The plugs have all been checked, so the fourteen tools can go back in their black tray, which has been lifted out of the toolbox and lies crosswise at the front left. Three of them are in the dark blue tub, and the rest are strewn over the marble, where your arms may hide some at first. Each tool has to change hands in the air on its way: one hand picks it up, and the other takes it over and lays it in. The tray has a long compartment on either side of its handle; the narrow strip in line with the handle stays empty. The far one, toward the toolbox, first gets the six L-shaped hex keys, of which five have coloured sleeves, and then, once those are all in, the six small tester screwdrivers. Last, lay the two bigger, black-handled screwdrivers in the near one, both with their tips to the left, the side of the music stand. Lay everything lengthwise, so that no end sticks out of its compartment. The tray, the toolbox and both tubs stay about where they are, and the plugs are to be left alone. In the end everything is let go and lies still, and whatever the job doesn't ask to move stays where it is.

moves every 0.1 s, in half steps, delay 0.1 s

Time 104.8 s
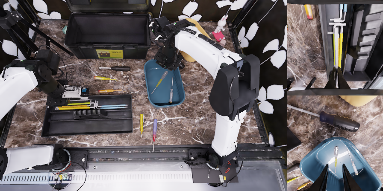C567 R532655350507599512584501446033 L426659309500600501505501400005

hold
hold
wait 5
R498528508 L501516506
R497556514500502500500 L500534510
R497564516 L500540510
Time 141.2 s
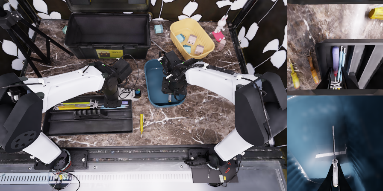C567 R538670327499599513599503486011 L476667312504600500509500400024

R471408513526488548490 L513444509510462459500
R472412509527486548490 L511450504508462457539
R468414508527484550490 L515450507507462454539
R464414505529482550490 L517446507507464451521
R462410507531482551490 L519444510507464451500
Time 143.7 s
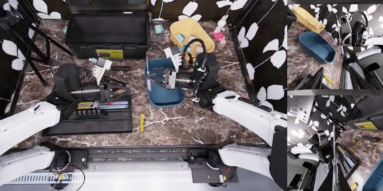C567 R508623321402514516520581555011 L492629313597517518525429434062

R475428481538476534490 L532426492512524458500
R479430482534482525490 L527428489518516469500
R481428484529490518490 L522428490523510478500
R478438488524492513490 L523442496521506486500
R479444494520494510490 L521454506516502489500
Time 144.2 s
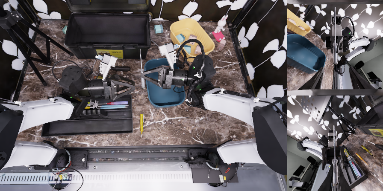C567 R503619320400500506504576564011 L498624312600500507504425434062

R478442498519496510490 L521454506514500490500
R478438498517498509490 L523454506512498492500
R482444497515500509490 L519456508512498492500
R490450500513502509490 L512462510511496494500
R496456501513502509490 L506466511511494494500
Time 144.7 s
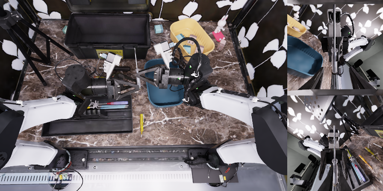C567 R500616319400499503501575566011 L502621311600498504501426433062

R498454502513502507490 L504468509511494494500
R498456502515500507490 L504466509513496494500
R498454502515500507490 L505464507514496492500
R498456500515500507490 L503468507513496494500
R501466496511500506490 L502476502511498494500
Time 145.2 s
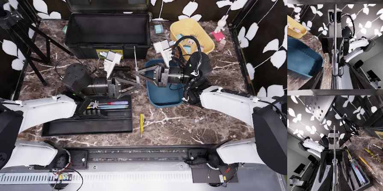C567 R499614320400498503501574567011 L502619312600497505501426433062

R501476494509500506490 L500484502509498496500
R500488498506500503490 L500492500
R500494500 L500496500
hold
hold
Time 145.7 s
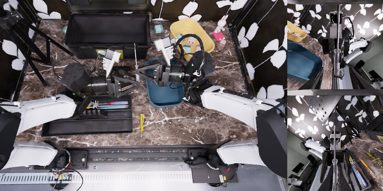C567 R499611319400495503499571570011 L502617312600495506501429430062

hold
hold
hold
L500502500498500502460
L500502500498500502460
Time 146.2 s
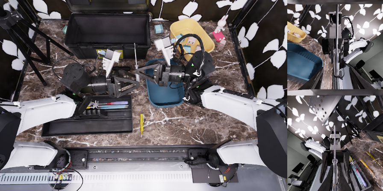C567 R499611319400495503499571570011 L502617312600495506500430429053

L500502500498500502460
L500502500498500502476
L500502500498500502488
L500502500498500502488
L500502500498500502488
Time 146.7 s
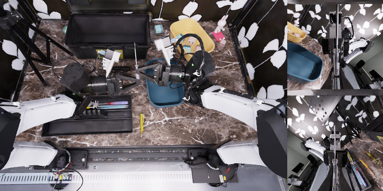C567 R499611319400495503499571570011 L502616312600495506501430429012

hold
hold
hold
hold
hold
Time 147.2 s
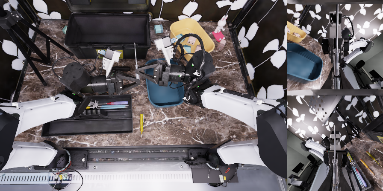C567 R499610319400495503499571570011 L502616312600495506501429429012

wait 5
R500502500500500500522
R500502500500500500522
R500502500500500500517
hold
hold
hold
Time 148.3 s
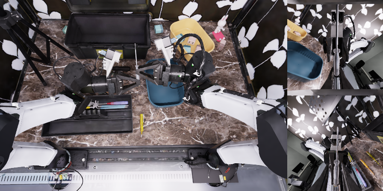C567 R499610319400495503499571570031 L502617312600496506502428430012

R517514495 L472506499506496501490
R534528492500502498500 L443516497509492504490
R542548484496506487500 L419526497516482511490
R541562477492510478500 L409528495523474519490
R526548479494508480500 L439522490519482518490
R519560477488510475500 L439532490516482523490
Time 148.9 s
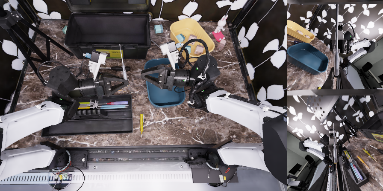C567 R504613317400499507504570571031 L491618313598499517512434425012

R516576481484514468500 L430548495513476529490
R515570485483512472500 L440550497508480524490
R512574480483514470500 L438548492509480528490
R507582473480516468500 L432554493508480534490
R507590465478518463500 L414556494511474541490
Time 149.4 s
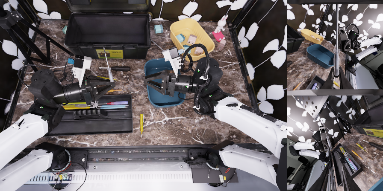C567 R506619314402512514518571568031 L479620312595508531531447421012

R508590467479520461500 L409556489512474543490
R510590471479520459500 L411558487507478548490
R509592473479522459500 L413554487507482550490
R509590473480522457500 L413548485506486552490
R511586474480524457500 L416552482504490552490
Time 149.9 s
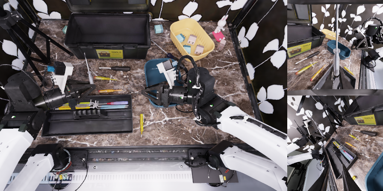C567 R506629308408531523539570560031 L460625313581527552558468425012

R513582476482524458500 L416552480502496553490
R514576480481524460500 L417552478500500555490
R513568484481526460500 L419548478500504555490
R513558486483526462500 L421552477498506555490
R510550490485526462500 L427550476496510554490
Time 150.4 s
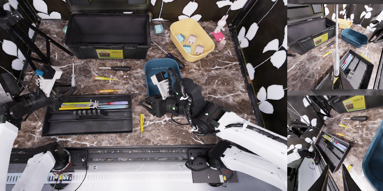C567 R505640302420553528560563550031 L441632313562550560572493431012

R512552490483526462500 L431546479494514554490
R512556490481528460500 L436540482492516553490
R514556488482528458500 L438538482490516553490
R516554489484528458500 L443538481486518552490
R520552490484528458500 L445538481482518550490
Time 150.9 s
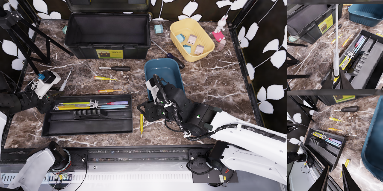C567 R504646299436570533576552538031 L427639312544570556566516427012

R522550490484528458500 L448538482479520547490
R523550488484526456500 L453538481477520546490
R523548488484526456500 L459536480475524544490
R525546486484526456500 L465534479474526542490
R529544487486526457500 L469534480468528539490
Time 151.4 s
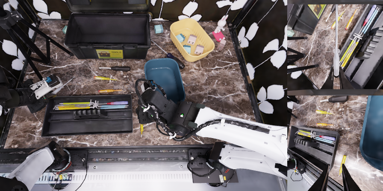C567 R503651297456583534590537525031 L417645312525586544551527418012

R531544488486526455500 L474532479467530536490
R533542488486526455500 L477532479465532534490
R533540488487526453500 L480532476463532532490
R533538488487526453500 L484530475460534527490
R533536488485524452500 L487528473459534523490
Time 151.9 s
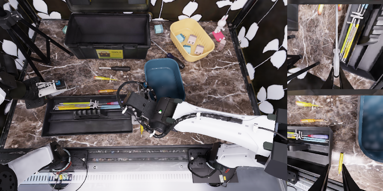C567 R502655296478592532597519511031 L412650312510596525528521406012

R532538490487520459500 L490528476457534520490
R532538492492516468500 L495526475458534518490
R534536490495510475500 L501526476467524512490
R530532492496506479500 L501524474477514506490
R526530493497504483500 L503522476484506501490
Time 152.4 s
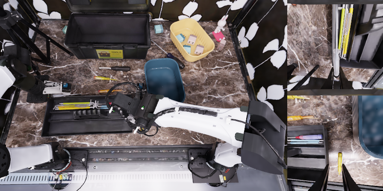C567 R502659296493596528600507503031 L411654313500600507508507401012

R523526494497504485500 L505520476484504499490
R526528493497504485500 L507524475484502497490
R528532491497504483500 L510528471487502495490
R528536491497504483500 L510528469487502495490
R528534491497502483500 L510526469487502495490
